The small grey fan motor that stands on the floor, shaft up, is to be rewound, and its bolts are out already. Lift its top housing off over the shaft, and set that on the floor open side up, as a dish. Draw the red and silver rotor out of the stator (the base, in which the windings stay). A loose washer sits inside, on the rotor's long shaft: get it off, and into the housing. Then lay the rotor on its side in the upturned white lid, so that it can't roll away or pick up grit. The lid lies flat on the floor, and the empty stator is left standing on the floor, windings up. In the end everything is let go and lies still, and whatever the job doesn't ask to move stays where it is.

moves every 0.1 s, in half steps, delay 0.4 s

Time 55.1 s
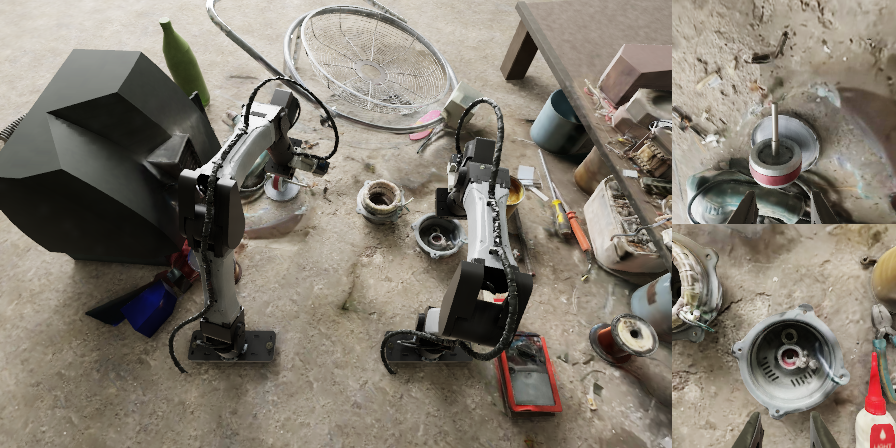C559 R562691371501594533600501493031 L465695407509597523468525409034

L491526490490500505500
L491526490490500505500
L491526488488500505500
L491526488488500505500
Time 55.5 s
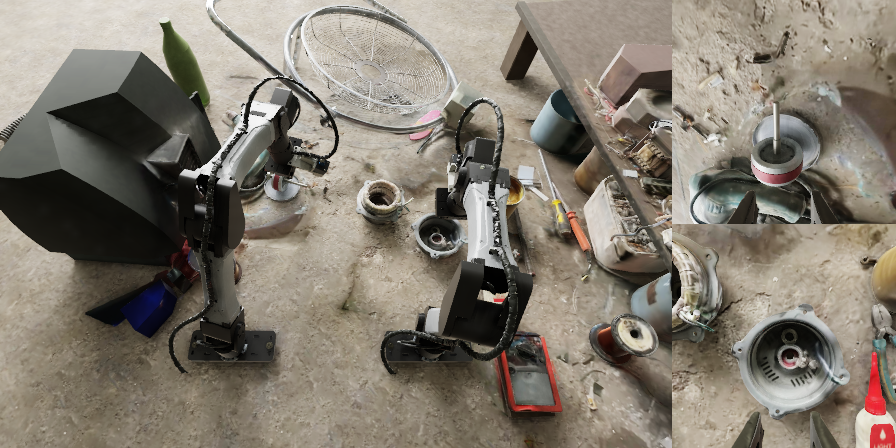C559 R562691371501594533600501493031 L465695407509597523467525409034

L489526489488500505500
L491526490488500505500
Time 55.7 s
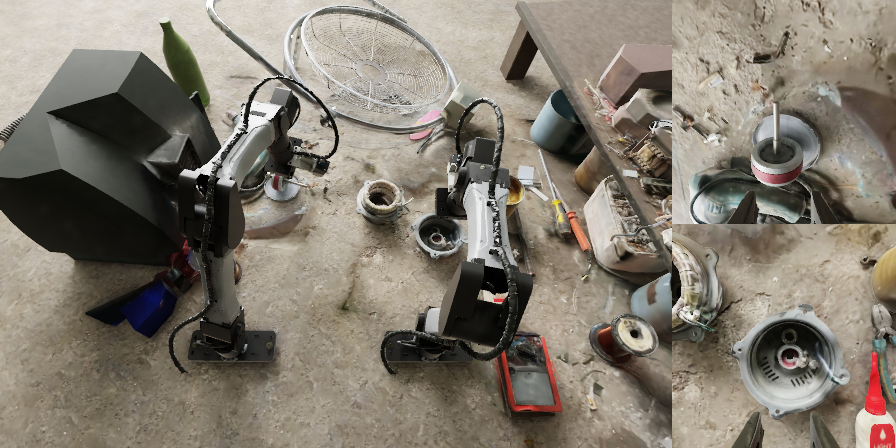C559 R562691371501594533600501493031 L465695407509597523467525409034

done
